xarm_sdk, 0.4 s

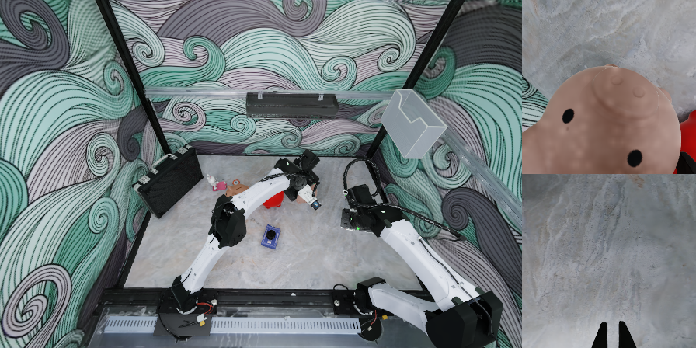R 239 -285 165, 45 -19 -87, -24 -97 9, 7. L 391 -118 164, 41 -35 -84, -43 74 -52, 94. Camera -149 66 868, 66 -1 -75, 0 -100 2
right.set_servo_cartesian([239.2, -285.4, 164.9, 174.4, -28.9, -11.2])
right.set_gripper_position(58)
left.set_servo_cartesian([390.8, -117.8, 164.4, -148.4, 9.0, -144.5])
left.set_gripper_position(810)

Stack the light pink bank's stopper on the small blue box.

right.set_servo_cartesian([244.9, -292.6, 173.6, 174.0, -32.6, -11.7])
right.set_gripper_position(52)
left.set_servo_cartesian([416.2, -135.5, 101.3, -149.7, 17.3, -142.8])
left.set_gripper_position(470)
